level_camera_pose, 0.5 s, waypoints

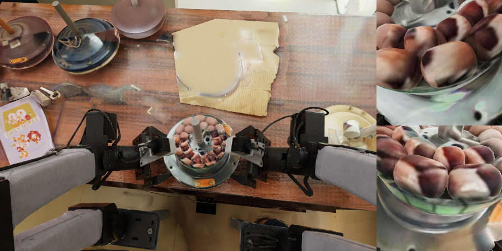R 82 552 121, -79 57 20, 22 -5 98, 92. L -74 555 123, 80 58 16, 17 4 -98, 92. Camera 575, -5 94 35, 100 5 0
R520638280421557520522495598092 L481639281580558516517504402092

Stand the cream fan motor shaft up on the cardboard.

R533638277431571517521497598092 L468638278570570512515503401092
